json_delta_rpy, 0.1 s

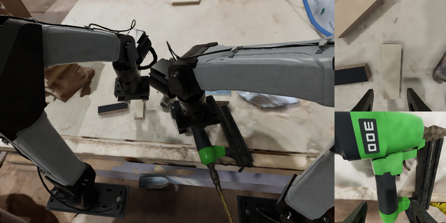R 206 -40 82, 18 -18 -97, 25 -94 23, 65. L 303 166 54, 15 3 -99, 13 -99 -1, 48. Camera -83 1 560, 56 10 -82, 10 -99 -5

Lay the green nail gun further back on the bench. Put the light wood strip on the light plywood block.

{"right": {"position": {"x": 1.1, "y": -1.2, "z": -2.0}, "rotation": {"roll": -0.3, "pitch": -0.1, "yaw": -0.3}, "grip": 0.69}, "left": {"rotation": {"roll": 0.1, "pitch": 0.0, "yaw": 0.0}, "grip": 0.51}}
